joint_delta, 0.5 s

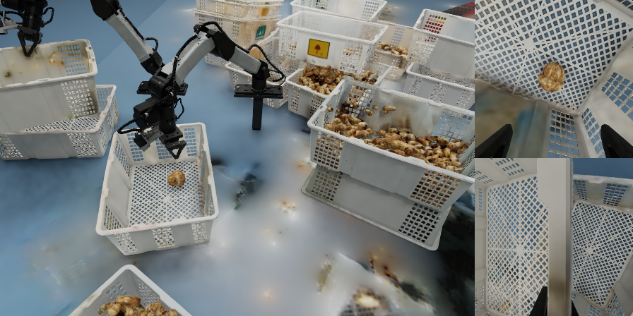R joints -87 121 121 -74 -33 -15, 113 -667 396, 55 -22 -81, -79 -43 -43, 13. L joints -38 144 119 -63 2 14, 378 -98 182, 0 -5 -100, -79 -61 3, 91. Camera 1200 188 911, -73 -4 -68, -6 100 0

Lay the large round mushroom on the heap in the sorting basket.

R499504501504525509487 L501553473555480501501
